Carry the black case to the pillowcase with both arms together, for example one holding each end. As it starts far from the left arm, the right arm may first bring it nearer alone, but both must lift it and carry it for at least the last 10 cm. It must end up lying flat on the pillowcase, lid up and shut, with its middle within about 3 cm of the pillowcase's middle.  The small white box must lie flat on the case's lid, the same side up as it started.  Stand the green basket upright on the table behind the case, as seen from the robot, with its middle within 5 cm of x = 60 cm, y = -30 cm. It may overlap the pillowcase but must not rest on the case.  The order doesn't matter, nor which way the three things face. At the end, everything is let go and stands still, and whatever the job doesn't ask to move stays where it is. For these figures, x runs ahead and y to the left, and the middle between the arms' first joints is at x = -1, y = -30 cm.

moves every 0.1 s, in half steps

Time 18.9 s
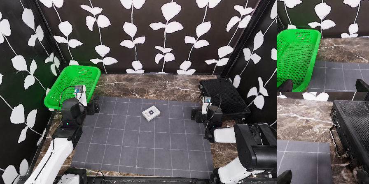C551 R591703378513547587599489491093 L436663372504531595600501496094

R455498499492514507500 L500500500500500500466
R411496501483528517500 L500500500500500500466
R375490501478540523500 L495516527487502505482
R382482498475554526500 L490534555474502510500
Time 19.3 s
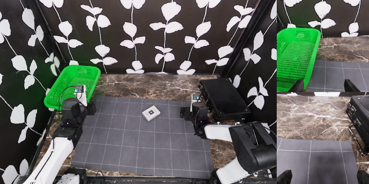C551 R575703380512553584599494490093 L436664373504532595600501496061

R403492486471566525500 L487540575464504513500
R414514474463570522500 L485540582463506516500
R417528464458570520500 L485536576464508517500
R417528458457570518500 L485534576464508517500
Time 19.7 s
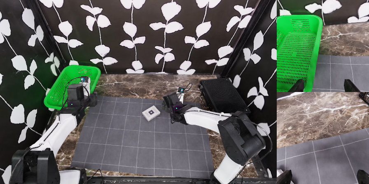C551 R549698383521567571593509464093 L433673388502554584600507494061

R417520458459568517500 L484542574459508517500
R414514457461566514500 L483550570457508518500
R415512454460564513500 L482548562459506517500
R414512451458562513500 L481546552461506516500
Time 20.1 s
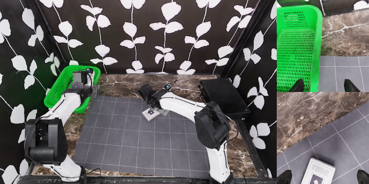C551 R527698385526580554578515439093 L432680402500569572599512488061

R427514446459556511500 L480540539465504515500
R439514444458550507500 L479536531469502514500
R470516441463538498500 L482530519474502511500
R493514445468530495500 L483526511477502508500
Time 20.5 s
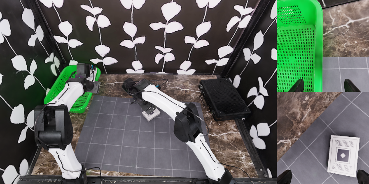C551 R510698385525589539562516423093 L431685408498578562598515484061

R520516444472520487500 L485518501485500505500
R527510456478512487500 L487510498489500506500
R529510462484506485500 L490506497493500505500
R525510470486504486500 L491502499
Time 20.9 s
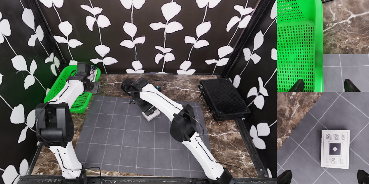C551 R511698381527591531557511419093 L430686408497581559597516483061

R521510475490502489500 L492502503
R518508479491502488500 L491502503
R517508481491500488500 L491502503
R515506482492500490500 L491500503
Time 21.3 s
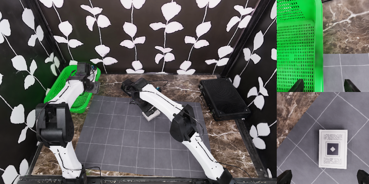C551 R511699380528591530557509418093 L430686408497581559597516483061

R515506482492500490500 L492502503
R515504482492500490500 L491500503
R515504484494500489500 L491500505
R515504484494500489500 L491500505
R515504484494500489500 L491500505
R515504484494500489500 L491502503
R515504484494500489500 L492502503
R515504484494500489500 L492502503
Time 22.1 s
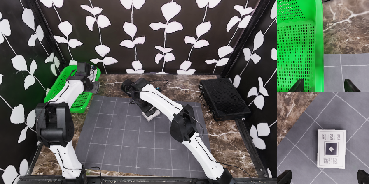C551 R512699380529591529557508418093 L430686408497581558597516483060

R512504487495500491500 L492502503
R510504492497500492500 L494500502
R508504497 L494502502
R506504498 L492500503
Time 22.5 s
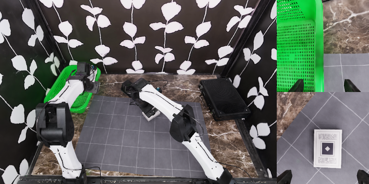C551 R513699378531591527557505418093 L430686408497581558597516483060

R506504500 L494500502
R504504501 L492500503
R504504501 L494500502
R504504501 L494500502
R504504501 L492500503
R511532502495502493490 L490522512498500501489
R518558504492502490490 L485544523498500501489
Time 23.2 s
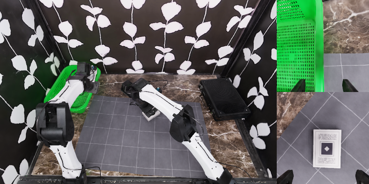C551 R513700378531591527557504418086 L430688408496582558597516483053

R524578506490502489494 L484558533500500500494
R523582511492502490500 L486556537
R516560515 L492536531
R514542520 L494526530506500500500
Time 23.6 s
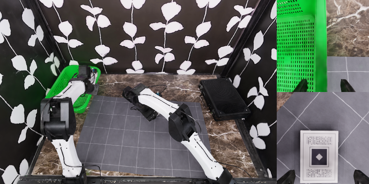C551 R516710377536591521557497418083 L428696411496583556597516483050

R512532521 L496522529
R514530520 L496526529
R511522519 L496520525
R509512520 L496512525
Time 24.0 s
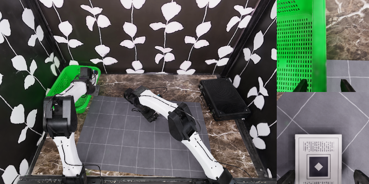C551 R517715378537591521556497417083 L428701414495583555597516483050

R509510518 L496502525506500500500
R511512517 L495502527506500500500
R512510517 L494506525
R511506517 L496508523
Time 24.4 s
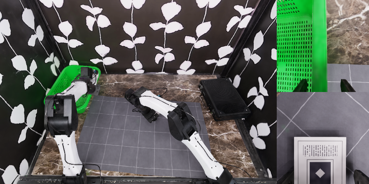C551 R518718379536591521556497417083 L428703416495583556597517484050

R512506515 L495508521
R509500514 L495502517
R509500514 L495498517
R509498514 L497496514
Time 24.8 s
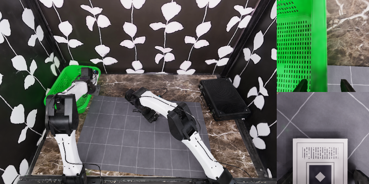C551 R518719379536591522556497417083 L427704417495583556597517484050

R509498512 L496496512
R509498512 L496496512
R509496512 L496498512
R509496512 L496498512
R509496512 L496496512
R509498512 L496498512
R509498512 L496498512
R509496512 L496498512
R509496512 L496498512
R509498512 L496498512
R509496512 L496498512
R509496512 L497498510
R509496512 L498498507
R509498512 L499498504
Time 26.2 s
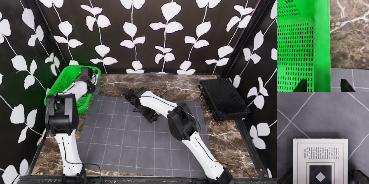C551 R518719379536591522556497417083 L427703418495582557597517484050

R509498512
R508496510
R507496508
R506498506
R506496506
R506498506
R506496506
R506498506
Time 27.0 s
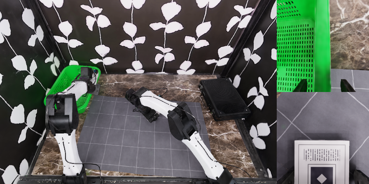C551 R518719380536591522556498417083 L427703418496582558597517484050

R506496506500498500471 L502500499500500500460
R506494506500498500471 L500500500500500500460
R508494504498500501485 L500500500500500500469
R507494502498500501491 L506506494499500496480
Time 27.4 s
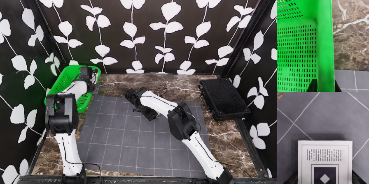C551 R518719380536591523557498418064 L426702419494581558597519483020

R511470496498498501491 L506506494499500496481
R516446490498496501491 L506506494499500496481
R520406484498488501490 L516484486499502503490
R522370479500480500490 L524462478500502506490
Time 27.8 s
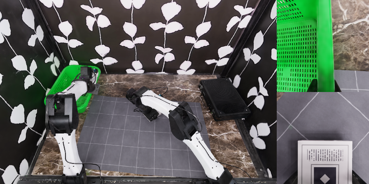C551 R520715379536591522559496419064 L426702419493581559596521483020

R530348483503474503490 L533442469500504513490
R539348486503468503490 L540424458501506515490
R556384497500468500490 L560428444502516512490
R569422509499470498490 L565430438506520511490
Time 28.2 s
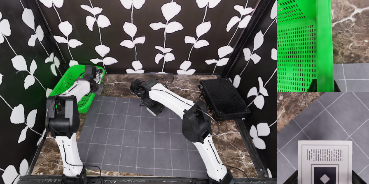C551 R523697377531591528568499427064 L432699416494582557595523478018

R569452515499474498490 L559438440509522512490
R568466524500474500490 L559446445508526510490
R561466533504472505490 L564452447509528507490
R559462540509472507490 L569454445511532507490
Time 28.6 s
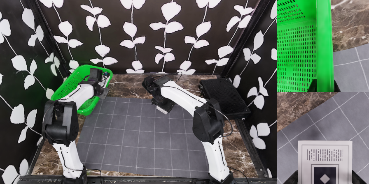C551 R539695379531591526576492435064 L444695405500582557590525464018

R541462536510476509490 L554454457510524505490
R542462540512476509490 L557452464514526503490
R549466542512472509490 L560450467514528503490
R562470541509472507490 L568456458514534503490
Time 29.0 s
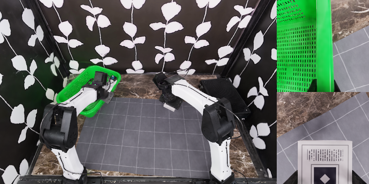C551 R549695382528592528582493443064 L454694399508583556584525451018

R571466549511472507490 L575454462513536502490
R570464553514470508490 L578456467513538502490
R565464551514468508490 L575456473515536501490
R565464549514466508490 L572460476513538500490
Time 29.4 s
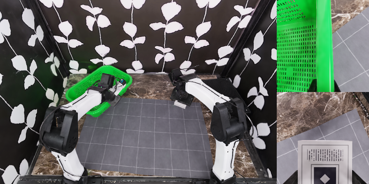C551 R562695386524593529586493450064 L465693394517583554575524438018

R564462553514466508490 L571462478513538500490
R563464551515466505490 L569460484513538500490
R564462553515466505490 L571460489515538499490
R565462551515466505490 L573462495513538500490
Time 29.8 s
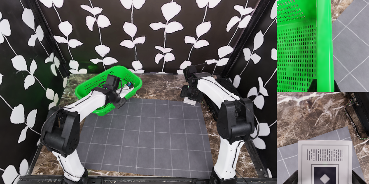C551 R576695392519593530592494461064 L476693390528582549561524425018

R564462553515466505490 L573464501512538498490
R565462555517466505490 L571472508512538498490
R564462560517466505490 L569480509510540498490
R564464566517466505490 L569484507508540499490
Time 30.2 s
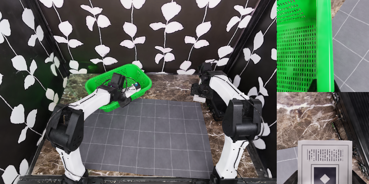C551 R588694395514594532595496471064 L485692391537581546549525417018

R567474567517466505490 L571484513508540499490
R568484563512466504490 L571482514510540498490
R568490558512466504490 L570482517510540498490
R568488558512466504490 L567484520508540497490
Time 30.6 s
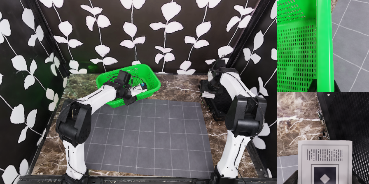C551 R602693401509593535598497481064 L494694394544581539534525409018

R567488556511464502490 L568486522508540497490
R566490553510466503490 L568486522508540497490
R566494553510466503490 L570490521508542497490
R564496547508466504490 L571490521505544496490
